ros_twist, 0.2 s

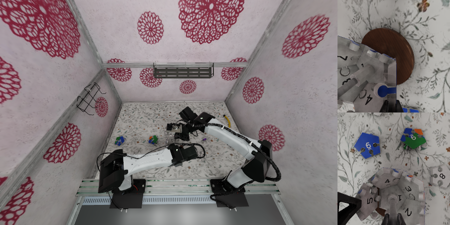R 241 13 196, 0 54 -84, 100 -2 -1, 10. L 168 14 109, 45 -3 -89, -89 4 -45, 8. Camera -56 59 799, 64 0 -77, 0 -100 0

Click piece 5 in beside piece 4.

right_twist: {linear: {x: -0.002, y: 0.000, z: 0.003}, angular: {x: 0.04, y: 0.03, z: 0.03}}
right_gripper: {position: 0.000}
left_twist: {linear: {x: -0.001, y: -0.001, z: -0.001}, angular: {x: 0.00, y: 0.00, z: 0.00}}
left_gripper: {position: 0.000}
